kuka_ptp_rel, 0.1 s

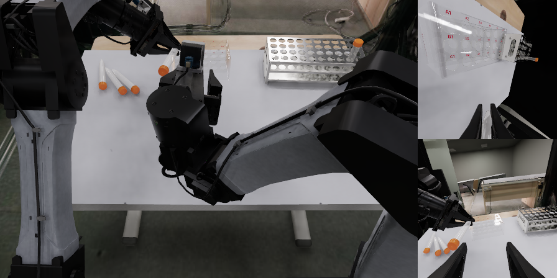R joints 57 102 45 53 62 10, 349 34 194, 100 -9 -4, -9 -99 -10, 55. L joints -2 139 130 -69 48 -18, 503 82 135, 11 -74 -66, 12 -65 75, 13. Camera -60 9 559, 59 0 -81, 0 -100 0

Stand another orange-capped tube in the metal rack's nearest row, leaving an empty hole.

R: PTP_REL {A1 -0.64, A2 2.20, A3 1.01, A4 2.23, A5 -1.07, A6 0.06}
R: GRIP(56.0)
L: PTP_REL {A1 -0.44, A2 0.15, A3 -0.42, A4 0.54, A5 0.93, A6 -3.24}
L: GRIP(0.0)
